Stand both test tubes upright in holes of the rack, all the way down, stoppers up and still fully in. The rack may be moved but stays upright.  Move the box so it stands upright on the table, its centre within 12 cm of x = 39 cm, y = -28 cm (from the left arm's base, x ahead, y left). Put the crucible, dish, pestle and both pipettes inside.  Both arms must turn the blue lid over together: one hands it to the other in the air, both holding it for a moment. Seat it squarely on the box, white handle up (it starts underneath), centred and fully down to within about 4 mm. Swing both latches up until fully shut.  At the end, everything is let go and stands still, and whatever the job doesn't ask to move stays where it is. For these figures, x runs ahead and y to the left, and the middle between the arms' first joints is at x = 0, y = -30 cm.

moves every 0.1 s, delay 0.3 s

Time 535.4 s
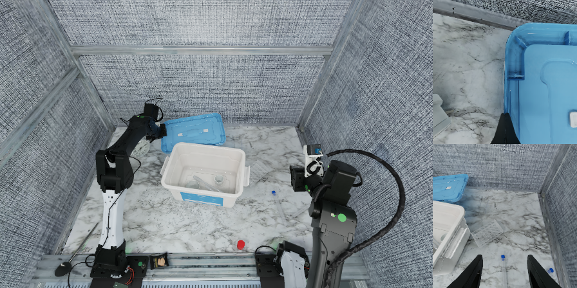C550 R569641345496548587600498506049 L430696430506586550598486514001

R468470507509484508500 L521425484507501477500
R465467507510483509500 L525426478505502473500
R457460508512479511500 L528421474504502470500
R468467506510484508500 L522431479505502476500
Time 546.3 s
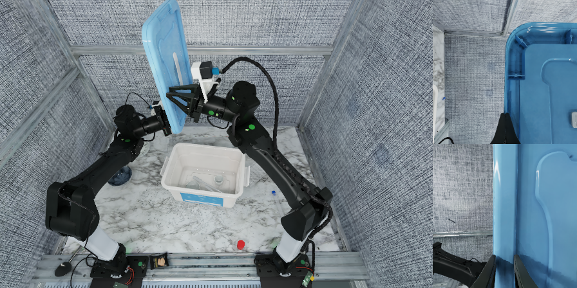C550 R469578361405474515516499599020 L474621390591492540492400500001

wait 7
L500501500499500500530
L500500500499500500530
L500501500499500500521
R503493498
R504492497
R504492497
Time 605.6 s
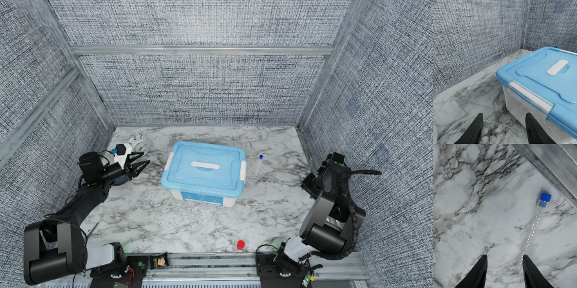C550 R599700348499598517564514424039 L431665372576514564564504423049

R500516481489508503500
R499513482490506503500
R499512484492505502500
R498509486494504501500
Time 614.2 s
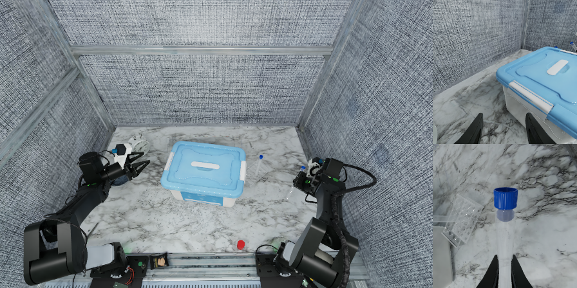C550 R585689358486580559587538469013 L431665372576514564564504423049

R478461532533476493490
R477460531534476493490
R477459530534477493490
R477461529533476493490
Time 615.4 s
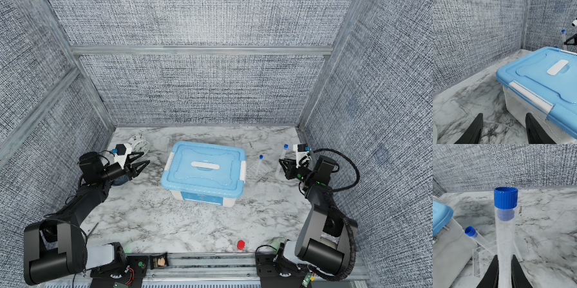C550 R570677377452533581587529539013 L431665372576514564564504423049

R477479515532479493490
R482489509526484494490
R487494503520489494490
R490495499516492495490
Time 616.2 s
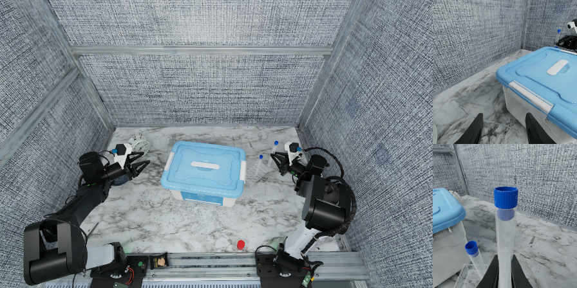C550 R563678385433510574575507566013 L431665372576514564564504423049

R494497500507496497490
R494498500507496498490
R494499500507496498490
R494498499506496498490
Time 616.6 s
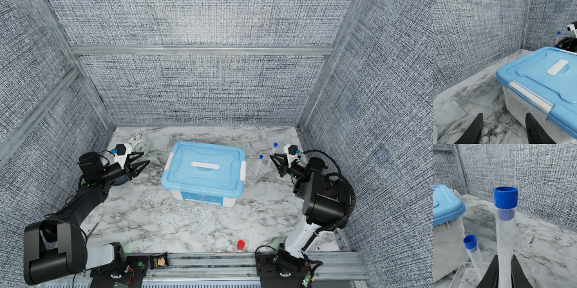C550 R563680385433508574574504567013 L431665372576514564564504423049

R494493499506496497490
R494490499507496497490
R494490500507497497490
R495490500506497497490
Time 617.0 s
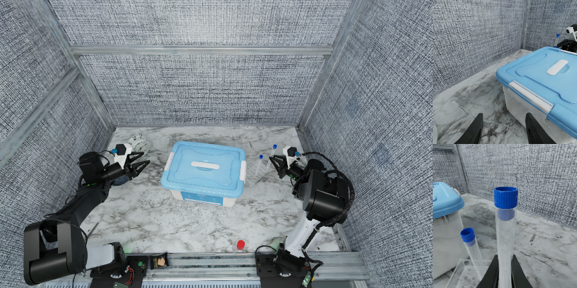C550 R563683385433508573574504567013 L431665372576514564564504423049

R495490500506497497490
R495490500506497498490
R495491500506497498490
R495490500506497497490
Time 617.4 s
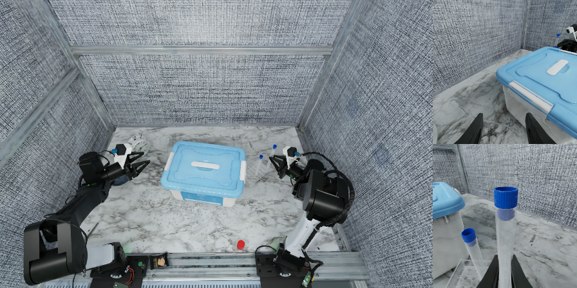C550 R563683385432508573574504567013 L431665372576514564564504423049

R495491500505497498490
R495492500505497498490
R495492500505497498490
R495492500505497498490
R495492500505497498490
R495492500505497498490
R496493500504497498490
R497494500503498498490
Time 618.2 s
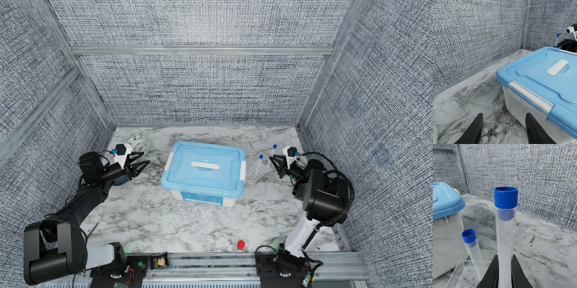C550 R562683385432507573574503568013 L431665372576514564564504423049

R499495501503499499490
R499495501
R500495501
R500497501
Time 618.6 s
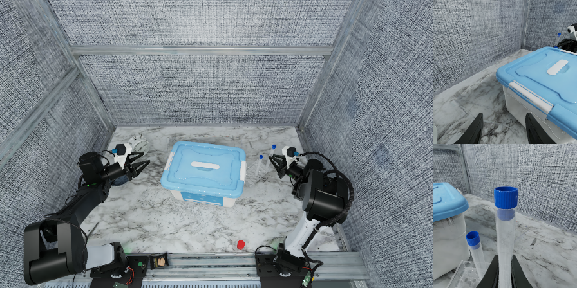C550 R561682385431506572572501569013 L431665372576514564564504423049

R500498501
hold
hold
hold
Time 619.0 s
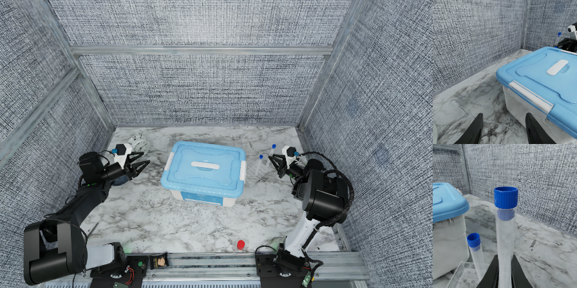C550 R561681385431505572572499569013 L431665372576514564564504423049

hold
R499505501
R499510501500499500490
R498517501
R497520500501498500490
R497519499
R498517499
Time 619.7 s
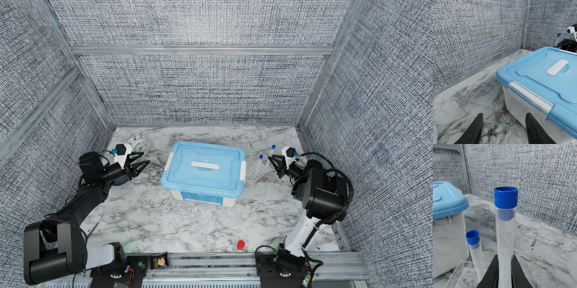C550 R561683385431506572572500570013 L431665372576514564564504423049

R498515498
R499514498
R499510498
R499508498
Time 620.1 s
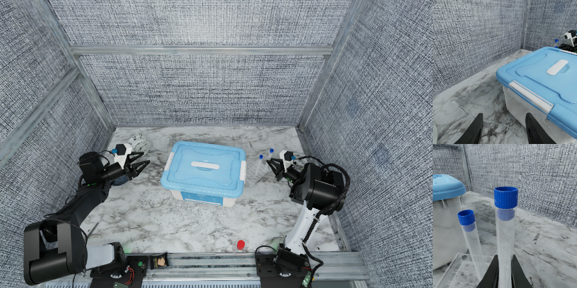C550 R561690385430505571571500571013 L431665372576514564564504423049

R499507498
R499509498
R499510498
R499509498
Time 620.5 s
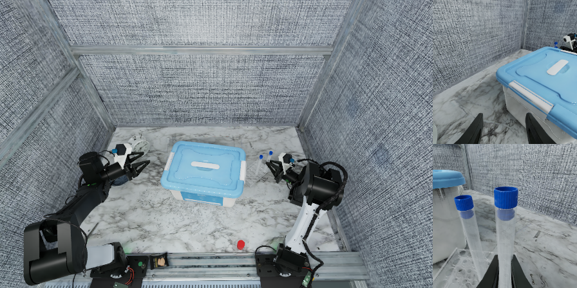C550 R561694385429505571571499571013 L431665372576514564564504423049

R499509498
R500508499
R500506499
R500506499
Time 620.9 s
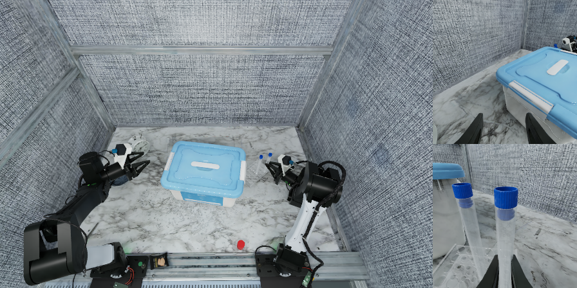C550 R561696385429505570570498571013 L431665372576514564564504423049

R500506500497501501490
R500506500497501501490
R500506500497501501490
R500506500497501501490
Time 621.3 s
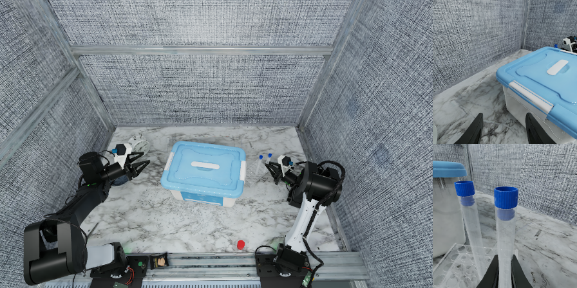C550 R560697385429504570570496571013 L431665372576514564564504423049

R500506500497501501490
R500506499497501501490
R500506499497501501490
R500506499497500501490
R500506499497500501490
R500506499497500501490
R500506499497501501490
R500506499497501501490
R500506499497500501490
R500506499497500501490
R500506499497500501490
R500506499497501501490
R500506499497501501490
R500506499497500501522
R500506499497500501522
R500505499497500501518
hold
R500496500
R501495500
R501495500503501499500
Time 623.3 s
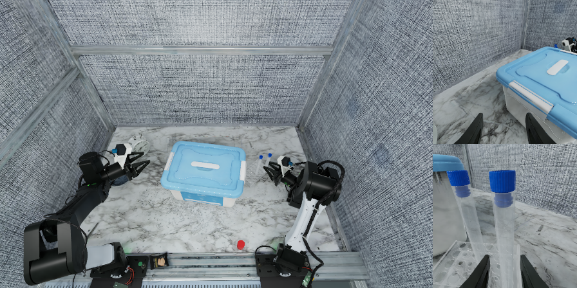C550 R560699385429505570570501571034 L431665372576514564564504423049

R501495500503501499500
R509491492503501499500
R518486484504501498500
R519474479502503495516
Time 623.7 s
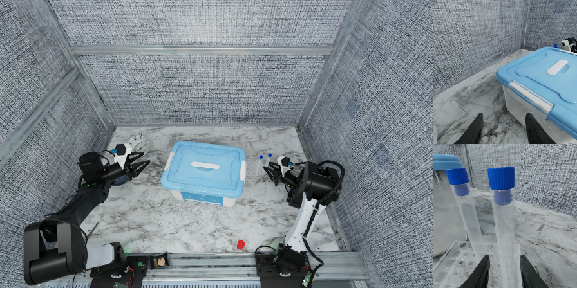C550 R560700384429506570570502571034 L431665372576514564564504423049

R519460478501505492516
R513444477502509491510
R512442476501515492500
R517459476499517497500
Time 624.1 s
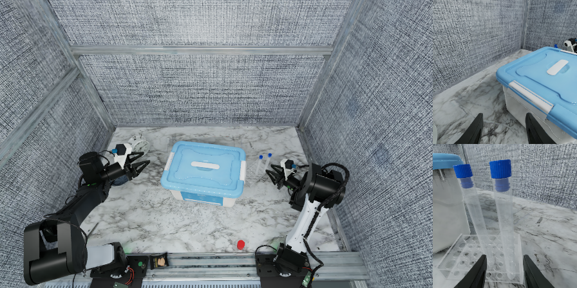C550 R564698380431508572572505569045 L431665372576514564564504423049

R522469479499518500500
R520486488499513502500
R513494494498508502500
R507496499500504501500
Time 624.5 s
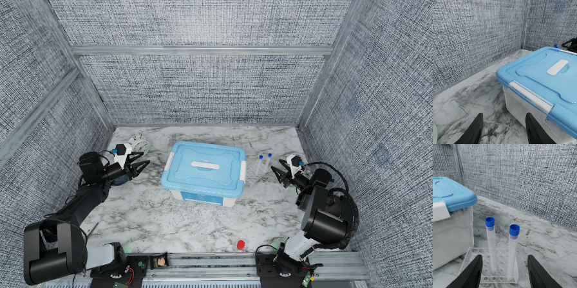C550 R565680373438509578578495562050 L431665372576514564564504423049

R506494499501503500500
R506492499502503499500
R505492499503503499500
R505491499503503498500
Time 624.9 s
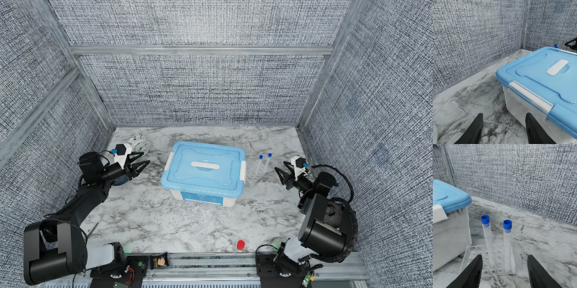C550 R569679371445511583583499555050 L431665372576514564564504423049

R505491499503502498500
R505490499504502498500
R505489499504502498500
R505489500505502497500
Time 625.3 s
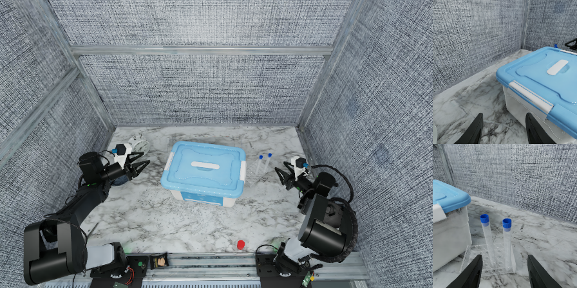C550 R569679370446512583584501555050 L431665372576514564564504423049

R505489500505502497500
R505489500505502497500
R505488500505502497500
R505488500505502497500
R505489499504502497500
R504489499504502497500
R504489499504502498500
R504490500504501498500
R504492500504501498500
R504492500504501498500
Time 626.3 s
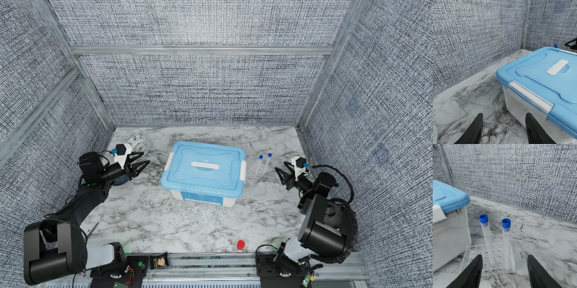C550 R569679370446512584584500554050 L431665372576514564564504423049

R504492500504501498500
R504492500503501498500
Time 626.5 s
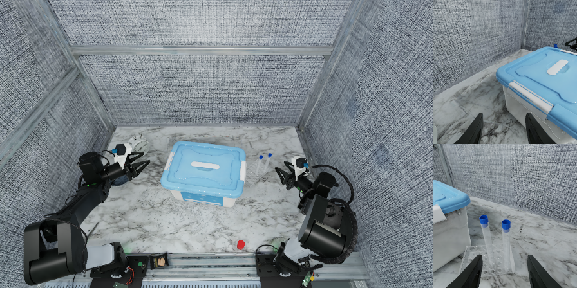C550 R569679371446511584584500554050 L431665372576514564564504423049

done
